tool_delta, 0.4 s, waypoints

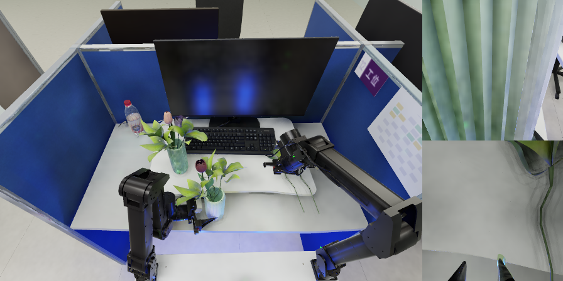R 252 703 431, -14 94 30, 99 14 3, 23. L -8 800 319, 98 14 17, 17 -1 -99, 72. Camera 854, -1 77 64, 100 2 0

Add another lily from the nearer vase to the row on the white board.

R471445478506526499501 L498499499501499499493
